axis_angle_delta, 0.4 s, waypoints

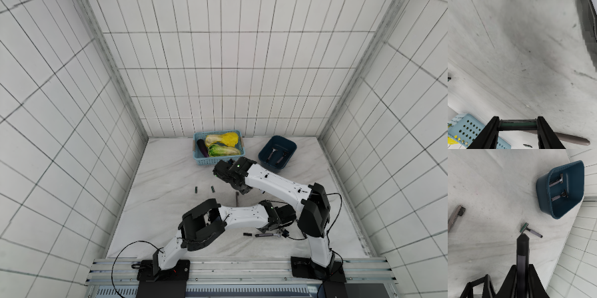R 311 -59 181, 50 -39 -77, 42 -67 61, 12. L 205 -101 46, 46 -2 -89, -72 57 -39, 38. Camera -118 61 892, 65 0 -76, 0 -100 -1

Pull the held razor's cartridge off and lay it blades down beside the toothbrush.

right position: 0.1 0.2 0.9; rotation: 0.83 -0.56 0.00 1.9; gripper: 0.0
left position: -1.9 5.2 -1.2; rotation: 0.51 0.66 0.55 22.4; gripper: 0.0
